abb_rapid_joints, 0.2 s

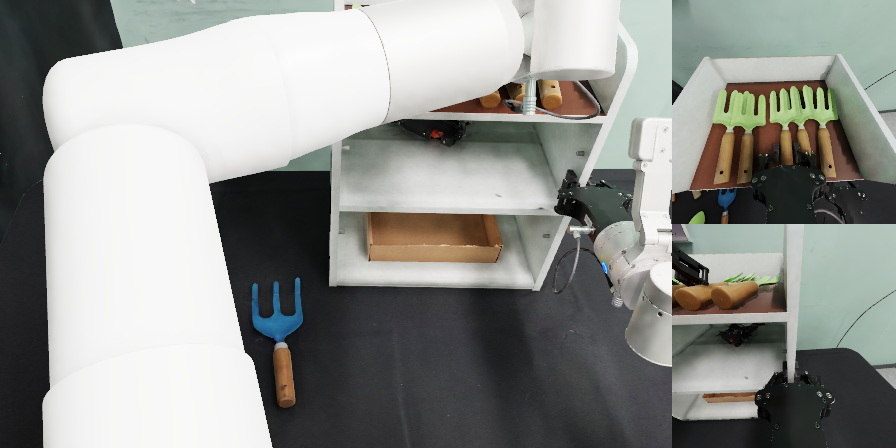R joints 11 13 -27 -111 24 33 -38, 553 -149 216, 98 -5 -21, -5 -100 0, 11. L joints -105 14 95 -83 -138 16 71, 597 -12 345, 77 -5 -64, -6 -100 1, 29. Camera 0 197 719, 69 -5 -72, -4 -100 3
T_ROB_R: MoveAbsJ [11.2,12.9,-26.9,-111.2,23.6,32.9,-37.6], vmax, fine, tool0;
T_ROB_R: g_MoveTo 11.1;
T_ROB_L: MoveAbsJ [-104.6,13.6,94.7,-83.1,-138.1,16.3,70.8], vmax, fine, tool0;
T_ROB_L: g_MoveTo 28.9;

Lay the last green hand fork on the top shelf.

T_ROB_R: g_MoveTo 0.0;
T_ROB_L: MoveAbsJ [-107.1,18.8,93.4,-92.6,-137.5,13.4,73.8], vmax, fine, tool0;
T_ROB_L: g_MoveTo 36.0;
